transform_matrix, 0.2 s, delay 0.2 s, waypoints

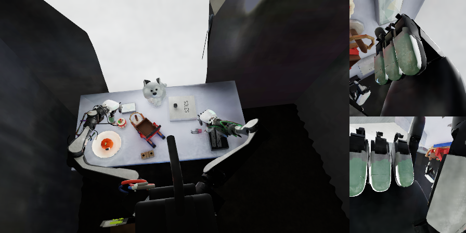R 386 -232 54, -22 53 -82, -92 -39 -1, 39, tips 29 99 70, 35 37 77, 15 70 -3, 30 67 -19, 44 66 -31. L 490 343 109, -12 -12 -98, 95 -31 -8, 82, tips 3 -129 86, 3 -23 91, 16 -80 19, 36 -79 13, 54 -79 7. Camera -182 -5 1281, 48 -3 -88, -9 -100 -1
right matrix: 0.323 -0.921 -0.216 0.386 -0.756 -0.389 0.527 -0.232 -0.569 -0.007 -0.822 0.054; gripper: 0.039; thumb: 0.029 0.099 0.070; index: 0.035 0.037 0.077; middle: 0.015 0.070 -0.003; ring: 0.030 0.067 -0.019; little: 0.044 0.066 -0.031
left matrix: 0.295 0.948 -0.122 0.490 0.943 -0.309 -0.123 0.343 -0.155 -0.078 -0.985 0.109; gripper: 0.082; thumb: 0.003 -0.129 0.086; index: 0.003 -0.023 0.091; middle: 0.016 -0.080 0.019; ring: 0.036 -0.079 0.013; little: 0.054 -0.079 0.007

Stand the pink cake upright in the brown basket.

right matrix: 0.322 -0.921 -0.217 0.388 -0.770 -0.388 0.507 -0.242 -0.551 0.004 -0.834 0.054; thumb: 0.028 0.100 0.070; index: 0.035 0.038 0.077
left matrix: 0.302 0.946 -0.121 0.490 0.938 -0.317 -0.136 0.342 -0.167 -0.072 -0.983 0.090; gripper: 0.087; thumb: 0.003 -0.128 0.086; index: 0.003 -0.024 0.091
